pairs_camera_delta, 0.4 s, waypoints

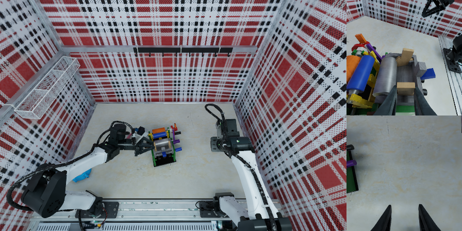R 223 146 761, -1 18 98, 100 -1 1, 38. L -111 156 788, 94 10 34, 22 60 -77, 23. Camera 879, 0 -65 -76

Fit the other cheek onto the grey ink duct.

R: position x=+0 y=+0 z=+0 rotation rx=-0.1 ry=+0.0 rz=+0.0 grip=+1 | L: position x=-1 y=+14 z=+7 rotation rx=+5.6 ry=-3.6 rz=+1.0 grip=-23
